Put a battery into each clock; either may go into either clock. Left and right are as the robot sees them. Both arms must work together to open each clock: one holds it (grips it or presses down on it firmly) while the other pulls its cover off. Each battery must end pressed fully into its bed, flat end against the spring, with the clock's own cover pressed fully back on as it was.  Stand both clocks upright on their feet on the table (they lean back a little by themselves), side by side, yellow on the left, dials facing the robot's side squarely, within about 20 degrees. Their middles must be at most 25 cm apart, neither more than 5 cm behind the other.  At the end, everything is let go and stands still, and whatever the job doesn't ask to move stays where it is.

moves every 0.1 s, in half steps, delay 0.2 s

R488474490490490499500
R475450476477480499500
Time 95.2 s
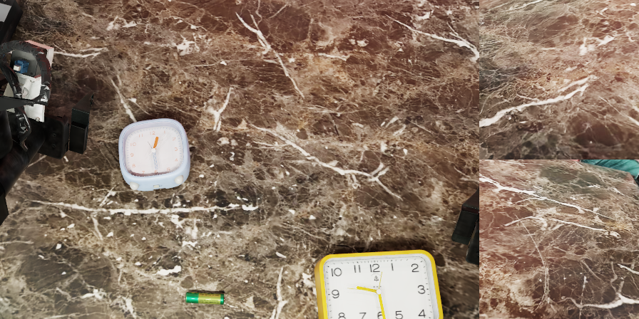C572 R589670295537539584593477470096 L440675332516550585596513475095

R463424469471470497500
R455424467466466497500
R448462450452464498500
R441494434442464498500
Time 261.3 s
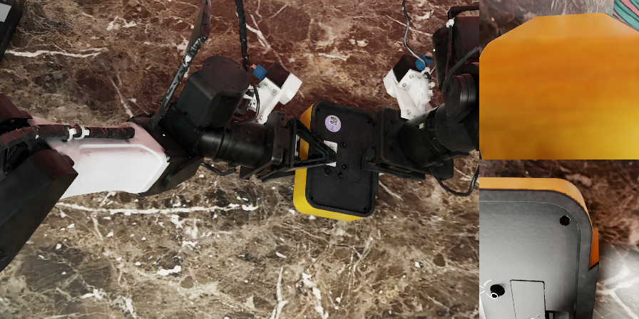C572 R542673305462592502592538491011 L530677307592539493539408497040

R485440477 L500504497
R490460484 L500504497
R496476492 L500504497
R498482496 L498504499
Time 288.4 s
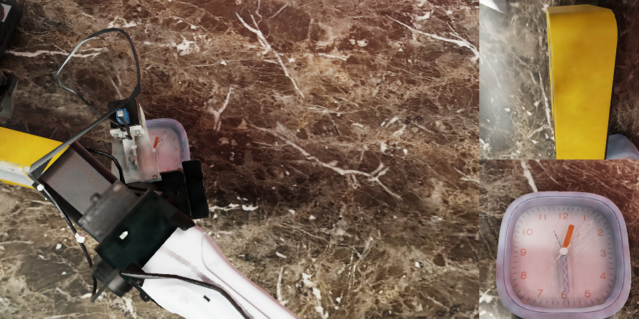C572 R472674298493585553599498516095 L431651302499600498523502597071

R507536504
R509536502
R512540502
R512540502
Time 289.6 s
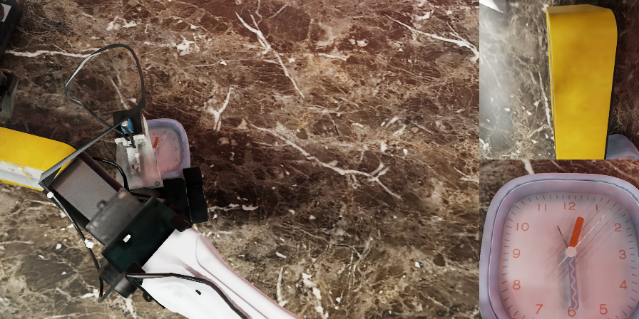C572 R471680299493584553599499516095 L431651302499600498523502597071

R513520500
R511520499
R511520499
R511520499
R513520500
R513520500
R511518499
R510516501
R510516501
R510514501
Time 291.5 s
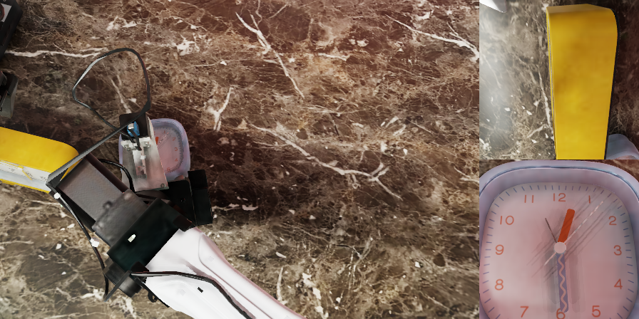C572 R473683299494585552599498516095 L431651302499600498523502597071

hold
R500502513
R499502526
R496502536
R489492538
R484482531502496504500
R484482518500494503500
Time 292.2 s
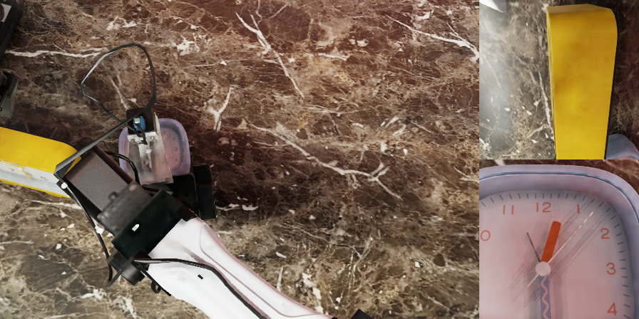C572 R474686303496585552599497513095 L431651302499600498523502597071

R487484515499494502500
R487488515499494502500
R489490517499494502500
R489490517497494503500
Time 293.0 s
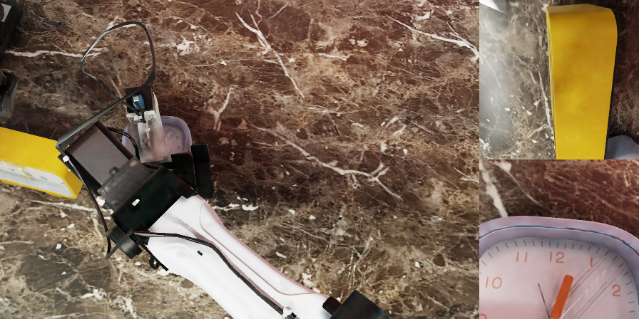C572 R473685308495585553599497513095 L431651302499600498523502597071

R487488500499494502500
R489488501499494502500
R487488500499494502500
R487488500499494502500
R487488500499494502500
R487488500499494502500
R487488500497494503500
R489490501
R493494499
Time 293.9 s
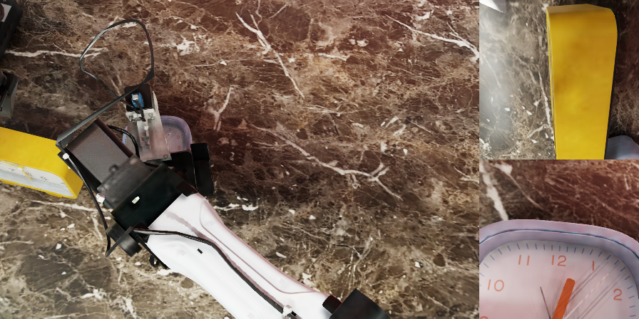C572 R473684309495585553599497514095 L431651302499600498523502597071

R494498498
R494498500
R494496500
R494496500
R494496500
R494496500
R494496500
R494498500
hold
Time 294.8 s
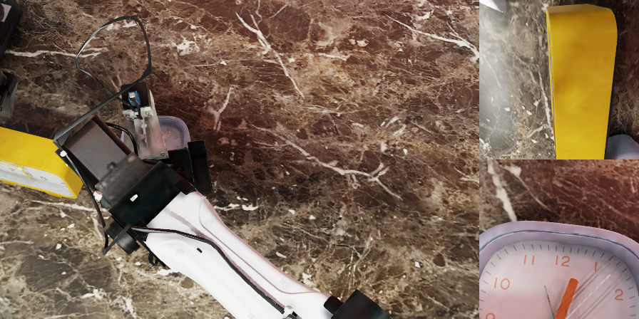C572 R472684308494585552599498516095 L431651302499600498523502597071

hold
hold
R497498500500500500473
R500498500500500500473
R500498500500500500476
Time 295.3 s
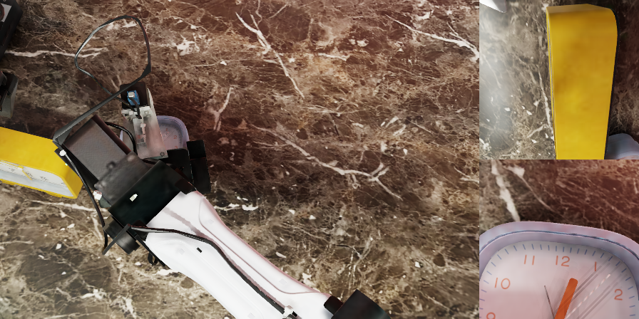C572 R472684308493585552599498516093 L431651302499600498523502597071

R500500500500500500476
R500500500500500500476
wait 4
R500468500499490502490 L510480495510508488517
R500438497495478503490 L519460490521514478517
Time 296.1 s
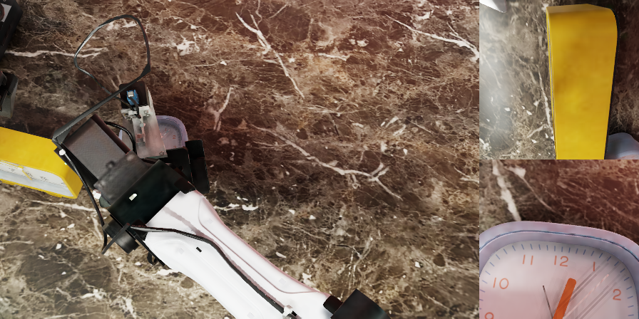C572 R472684308493585552599498516093 L431651302499600498523502597071

R506422490492466506490 L527442486530520471509
R511406481492456512490 L531440485533524468500
R518402466497450516490 L537452481528528466500
R523406457500446518490 L542462481526530467500
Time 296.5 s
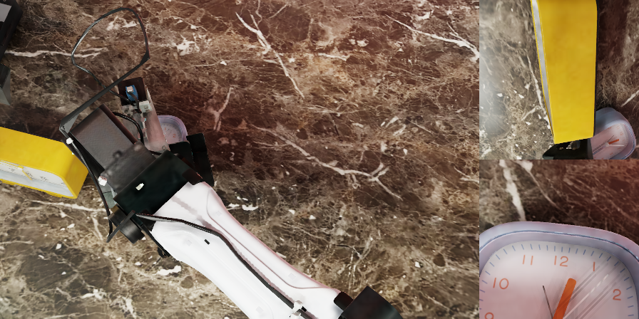C572 R473681308487588545596500528093 L434641300511599513529484594087

R523424451506442521490 L551470480528532466500
R517436452509442523490 L558472478531532466500
R517444452512442526490 L562478476533534468500
R515442455516442527490 L568480479534534466500
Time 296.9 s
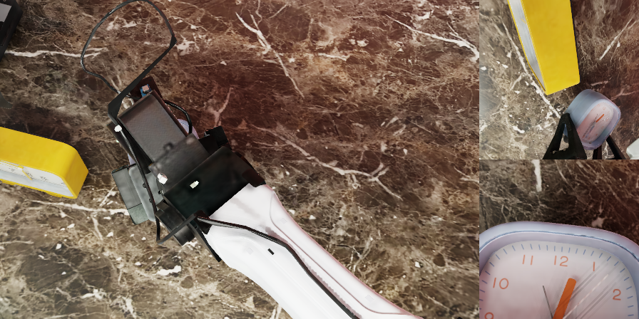C572 R480673300473589536587507550093 L439635295529593524537467587087

R512440458521442531490 L572488480534536466500
R511438457525442532490 L572490483537536466500
R509438458530442533490 L574494484538536467500
R511438457532444533490 L573494486540536466500
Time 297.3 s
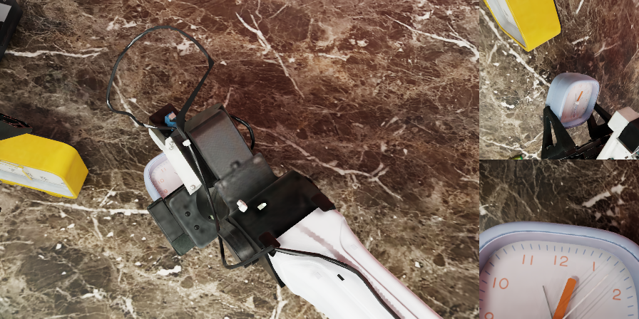C572 R487671292457585528571513569093 L447633288546583531543449574087

R509440455534444534490 L573496488541536467500
R509440455537446534490 L572498490543536465500
R510442454538446535490 L570504491544536467500
R512442452541446535490 L567506492545536465500
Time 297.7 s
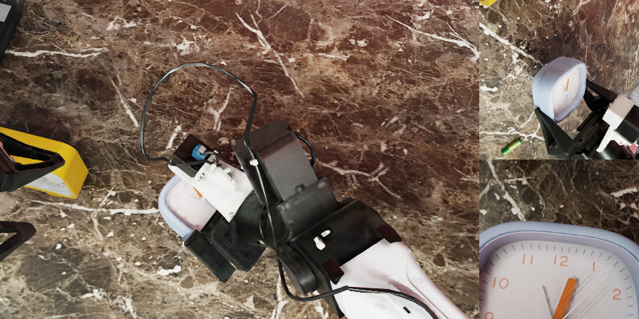C572 R492668286441577524551513585093 L456635282563570534546432557087

R512444452541448535490 L562510495547536466500
R513444451544448535490 L557514498548536465500
R501450462534460528490 L552516500550538466500
R491456474526472522490 L549514497551538465500
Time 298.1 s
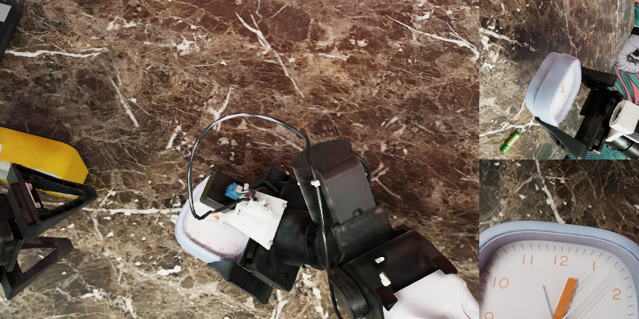C572 R498665280428566520531505595093 L463642278576556533543418538087

R483460483517482517490 L550506500554540464500
R487466484512486513490 L547500500553536466500
R490470484508490512490 L541488501549532470500
R492472485508492512490 L539480504542526475500
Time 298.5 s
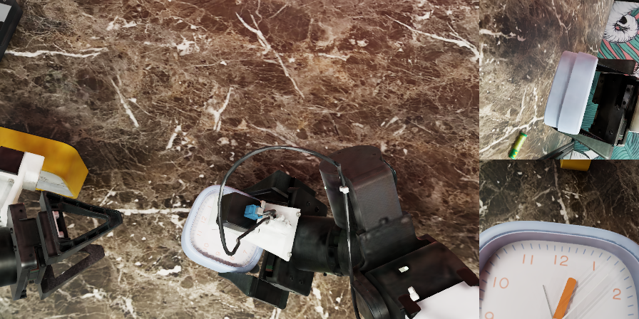C572 R498663278423561519523499597093 L469651276588540526536408518087

R492472485507492511490 L536474507535520480500
R492474485507494511490 L535478506530516483500
R492474485507494511490 L531482503526512485500
R493474486507494511490 L527486505524510487500
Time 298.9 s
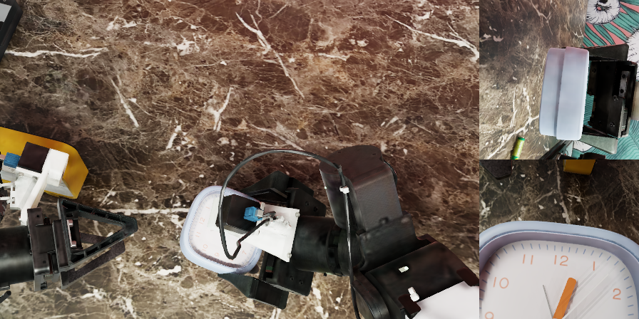C572 R498663278423561518522499597093 L473651277592533523532405507087

R495476485505494510490 L525486505520508488500
R493476484505494510490 L522488508519504490500
R493476484505494510490 L518488507516502490500
R495476485505494510490 L510488506515500492500
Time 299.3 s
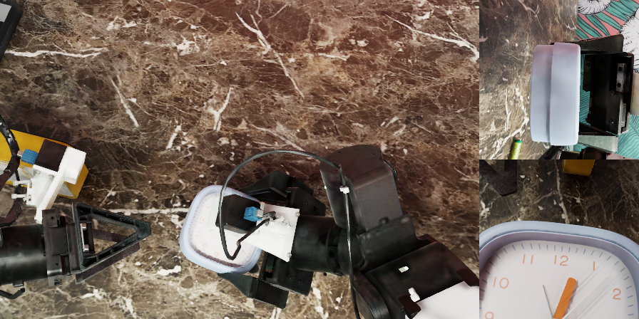C572 R498663279423561519522499597093 L476651277594529520530404501087

R495476485505494510490 L506488508512500492500
R495476485505494510490 L506488505512500492500
R493476484505494510490 L505490504511500493500
R493476484505494510490 L503492503508500494500
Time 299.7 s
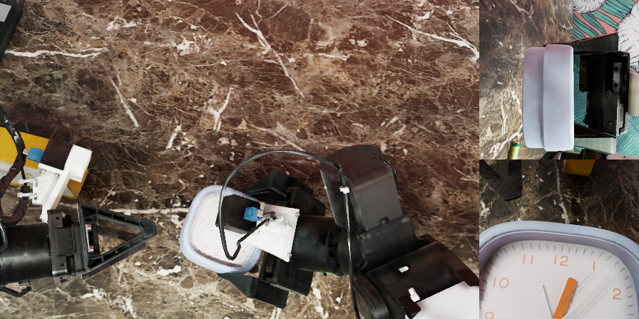C572 R498663279423561519522498598093 L477651277594527520528404498087

R493478486505494510490 L503494503508500494500
R493482489504496508490 L503494503508500494500
R496484489505496507490 L504494501508500494500
R496484489503496505490 L504494501507500495500
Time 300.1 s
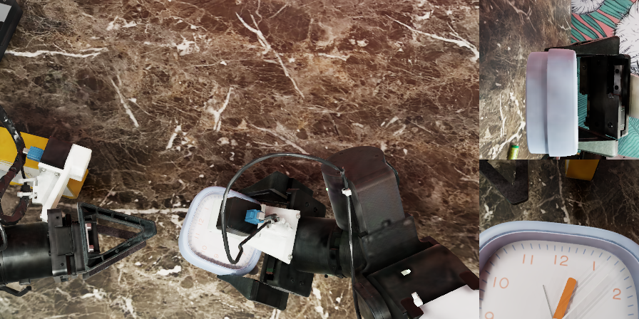C572 R498662278422559518521498598093 L477651277594527520528404498087

R496484489503496505490 L503494503507500495500
R496484489503496505490 L503494503507500495500
R496484489503496505490 L503494503507500495500
R496484489503496505490 L503494503507500495500
R496486492503496505490 L503494503507500495500
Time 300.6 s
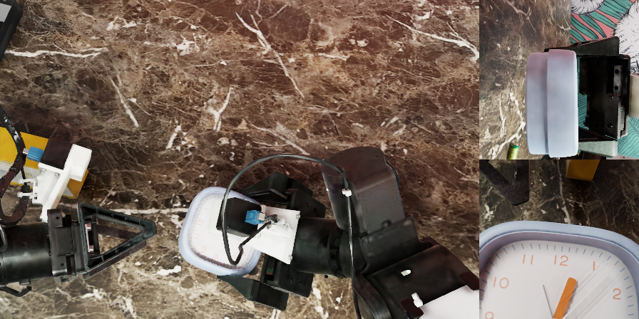C572 R498661278421559518521498598093 L477651277594527520528404498087

R497492495 L503494503507500495500
R497498497 L503494503507500495500
L503494503505500497500
L503494500
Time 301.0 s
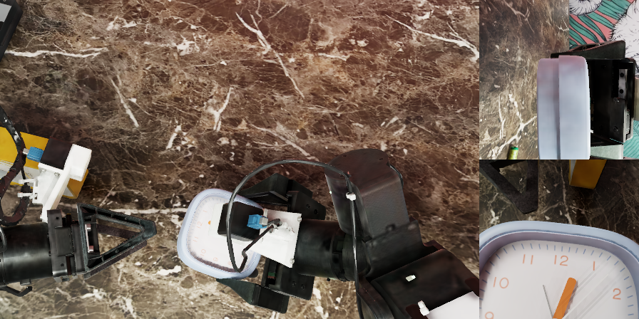C572 R497659277420557518520497598093 L477651277594525521527404497087

L503494500
L502496501
L502496501
L502496501
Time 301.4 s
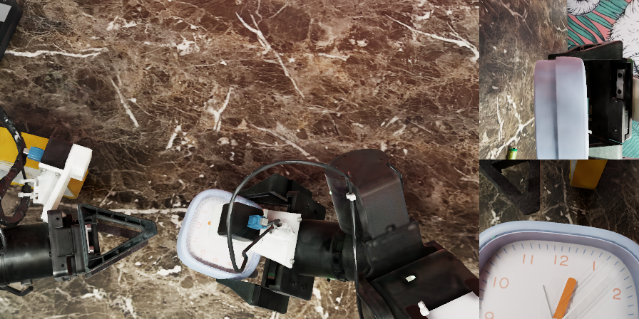C572 R497660277420557518520497598093 L478650277595525521526404496087

L502496501
L502496501
L502496501
L526502506
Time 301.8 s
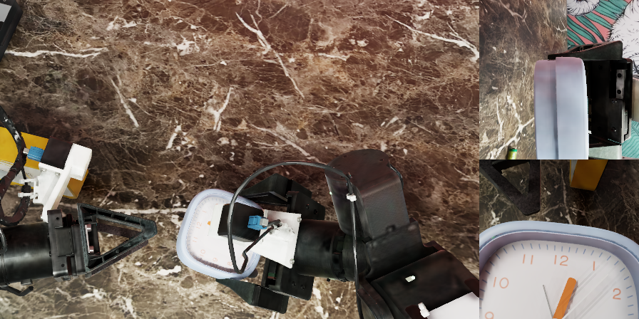C572 R497659277420557518520497598093 L478650277595525521526404496087

L546506510
L545506512
L540494524505494497500
L538476527512494492500
L539472528513494490500
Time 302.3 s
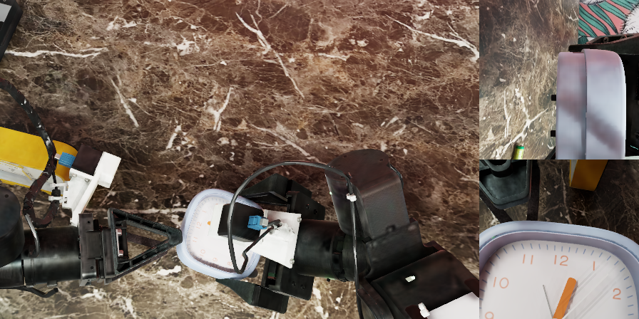C572 R497659277420557518520497598093 L484656276594530517530405500087

L530468523511496491500
L527466523511496491500
L524466521511496491500
L527474518508498494500
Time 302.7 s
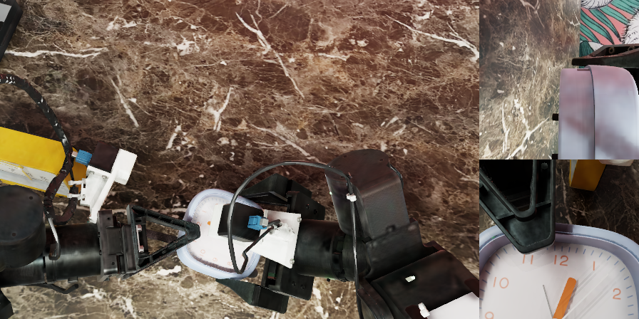C572 R497659277420557518519497598093 L488656278594529519529404498087

L525478516505498494500
L525478516505498494500
L525480516505498494500
L520478514507498495500
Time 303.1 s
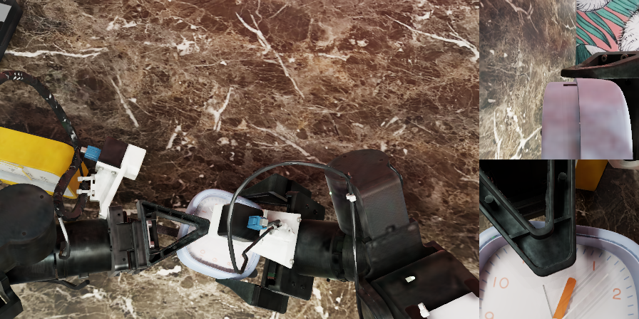C572 R497659277420557518519497598093 L491656279594528519529404498087

L514476514508498494500
L510476513508498494500
L509478511505498494500
L508482509504498495500
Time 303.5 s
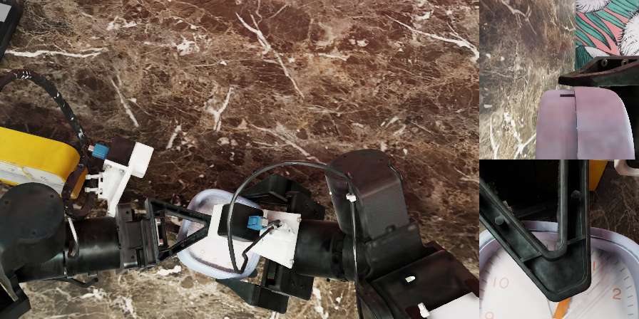C572 R497659277420557518519497598093 L493656280594527520528404497087

L506482508
L506484508
L506484508
L506484508
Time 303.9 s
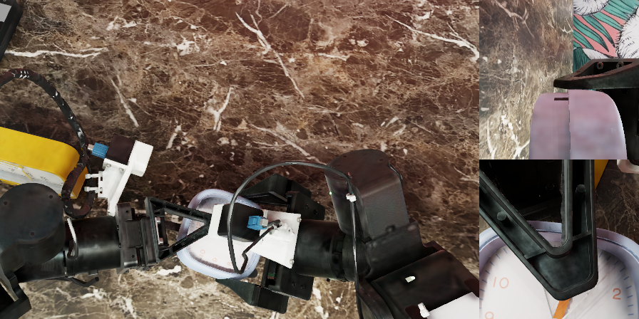C572 R497659277420557518519497598093 L493656280594527520528404497087

L506484508
L506484508
L508484506
L506488505
L503494503
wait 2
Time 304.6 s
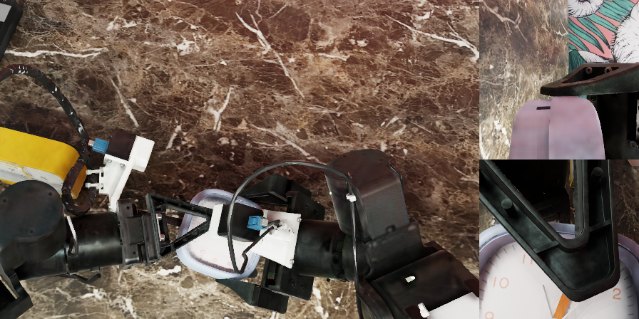C572 R497659277420557518519497598093 L494654281594525521527404496087

L500500500500500500460
L500500500500500500460
L500500500500500500460
L500500500500500500473
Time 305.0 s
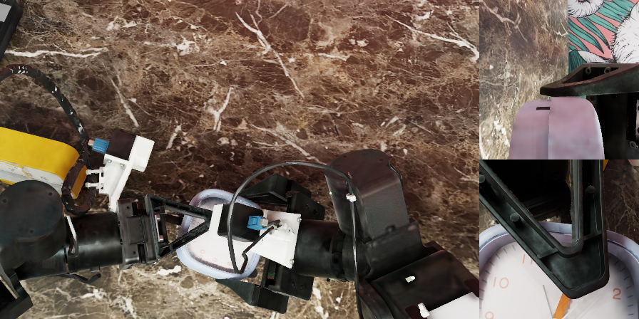C572 R497659277420557518519496598093 L493654281594526521527404496044

L501496498501502498483
L501494498501502498485
L501494498501502498485
L501496498501502498485
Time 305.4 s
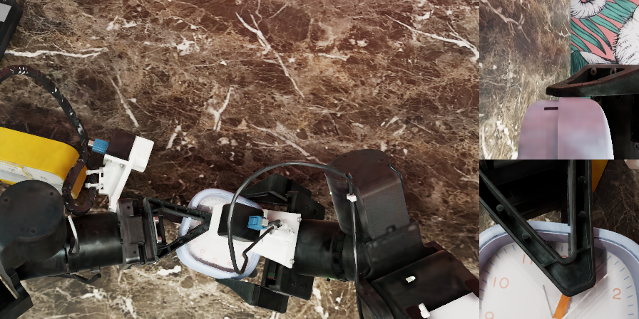C572 R497659277420557518519496598093 L493655281594526521527404496038

L501494498
L501494498
L501494498
L501496498
L501496498
L501496498
L501494498
L501494498
L501496498
L501496498
L501494498
L501494498
L501496498
L503496497
L503496497
L501494498
L501494498
L501496498
L501496498
L501494498
L501496498
L501496498
L501496498
L503496497
L503496497
R500502500500502500514 L501496498
R500502500500502500505 L501496498
L501496498
L501494498
L501496498
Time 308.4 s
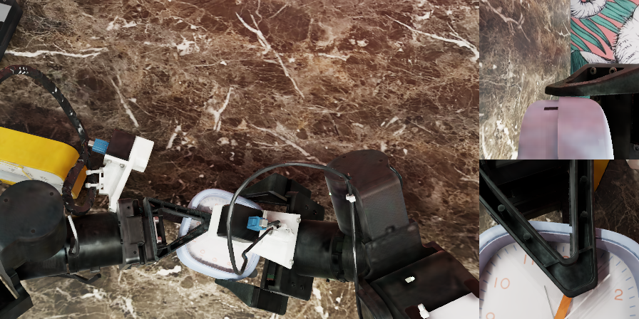C572 R497659277420557518519496598095 L493654281594526521527404496038

L503496500
R528488495 L503496500
R556478487500504500500 L502496501
R568472482500504500500 L502494501
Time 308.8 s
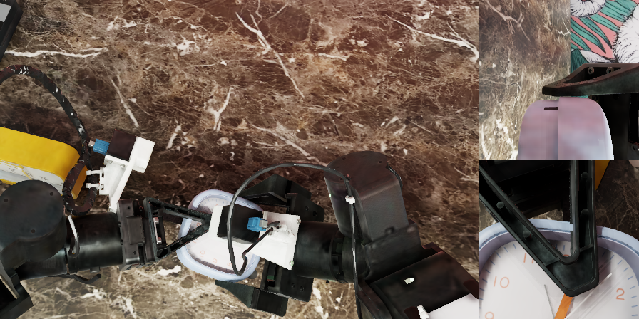C572 R498660276420557518520497598095 L494655280594526520527404496038

R566470480502516501500 L500494503
R556476477502526501500 L500494503
R555482478500538500500 L500494503
R556478493500546500500 L500494503
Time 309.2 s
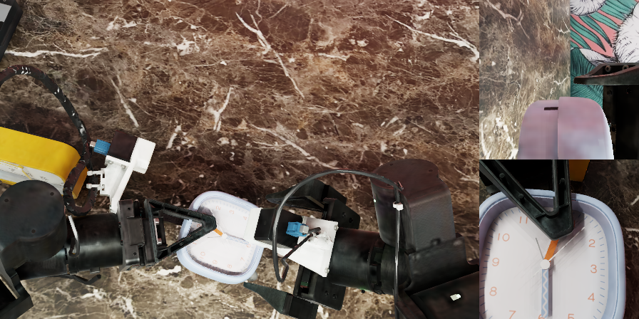C572 R507656273421556524527497596095 L494655280594526520527404496038

R540482508501538498500 L500494503
R527490518501526498500 L500494503
R516496521500516497500 L500496503546510508490
R513500519503510497500 L500494503588520517490
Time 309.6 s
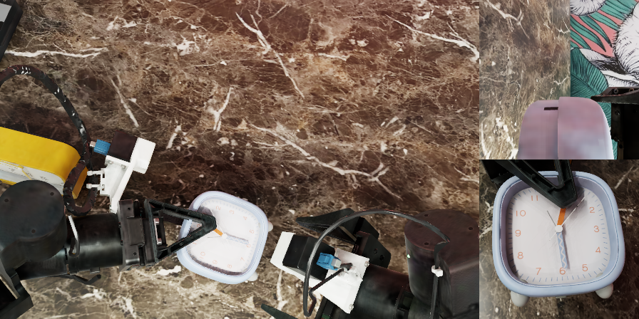C572 R512653270425556536542498591095 L494655280594526520528404495038

R511498518503508497500 L500496503623528525490
R510498516503508497500 L500496503641532528490
R511500518488510495460 L500496503650534530490
R513502522471514494460 L500496503654536531490
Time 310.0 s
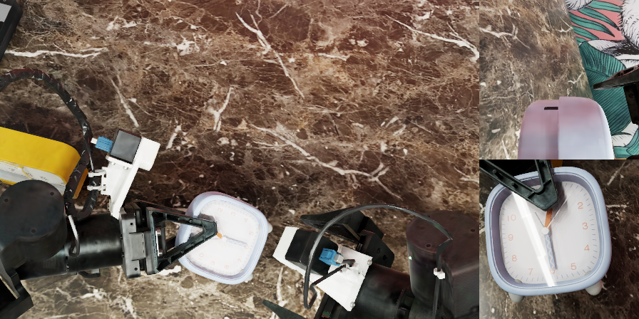C572 R513654270426557536543498590095 L494654280595525520532419452038

R513502524461516490460 L500496503656536533490
R514496527457518489460 L500496503659538532490
R514500520454518487466 L500498503659538532490
R517506514449520486485 L499498502659538532490
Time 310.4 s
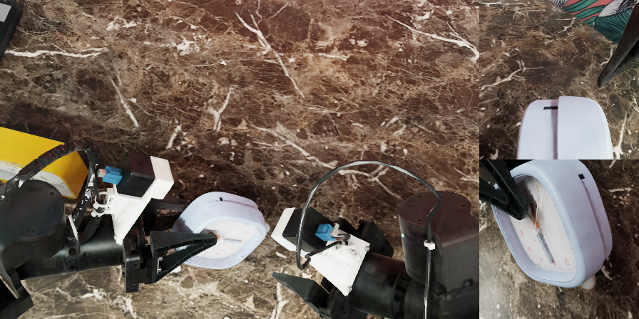C572 R513654273429564530547511588027 L494654279595525520526478406038

R519510511446520483500 L500498500659538532490
R522510508446520480500 L501498498657538534490
R522510508447520479500 L501498498657538534490
R522508505448520477500 L500498500657538534490
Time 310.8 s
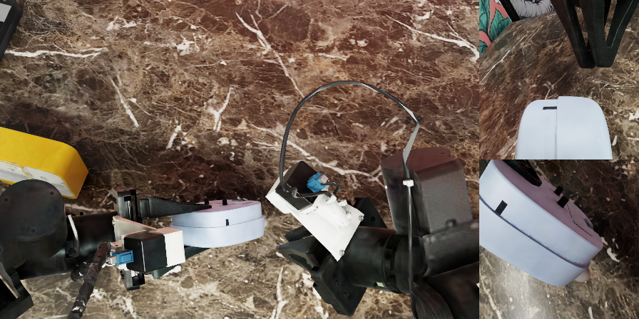C572 R513655275435574517554529579013 L494654279595524520505552415038

R523510504448522474500 L499500502656538533490
R521510502448522474500 L500500500656538533490
R521510500452520473500 L497528485603534524490
R523510498452518473500 L493554468550530519490
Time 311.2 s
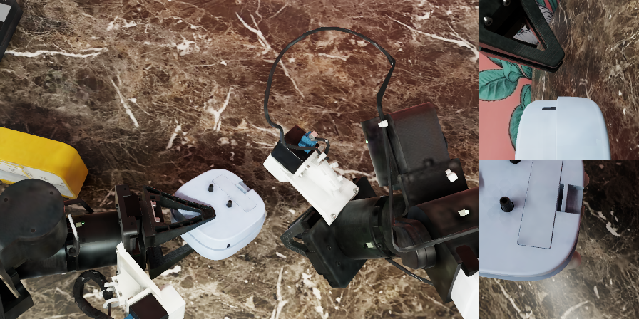C572 R514656278444582504564541565013 L494655279595524519481595474038

R520506496463514476500 L491564464511524515490
R515506492463514476500 L488582453486524514490
R512508489462514473500 L487588447474526512490
R509506492468512476500 L488576453474522509490
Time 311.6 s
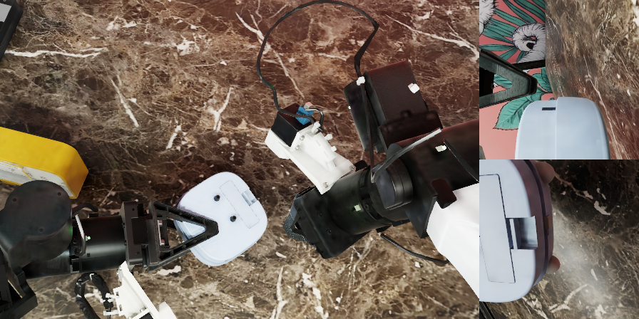C572 R515658280452587492573545551013 L494661276595528513472596497038

R493512486474508481500 L487566460476518506490
R481516479482506484500 L490548468480516502490
R470516480486504488500 L489544473480514502490
R481510489492504491500 L488532477483512501490
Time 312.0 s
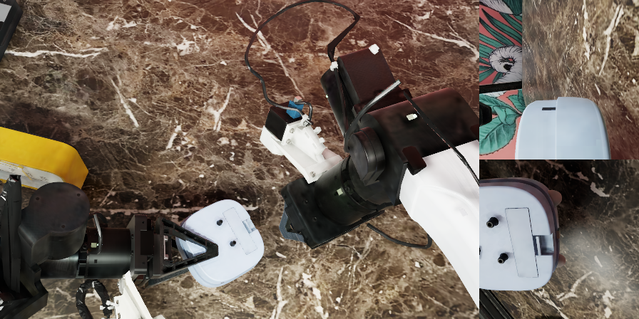C572 R513660279458589483579545542013 L493671273594533503467594489038

R487508497495504493500 L490524478486510501490
R490508499498504493500 L490522478487510502490
R487510500500502494500 L490526478486508504490
R487510497 L490526481486508504490
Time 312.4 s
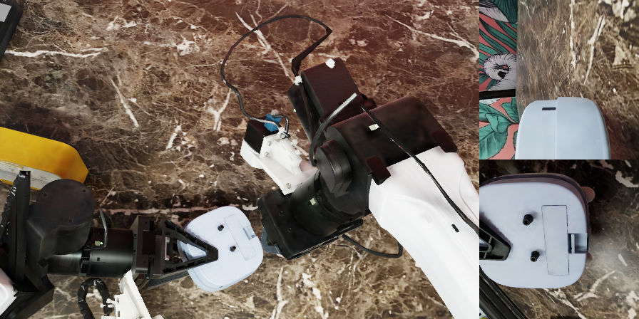C572 R508661276459589480580545540013 L493674272594533499467593487038

R490512497 L491524482486508504490
R493514496498502493500 L492524485486508504490
R494514495498502493500 L492522485487508502490
R495514493497500495500 L492522485487508502490
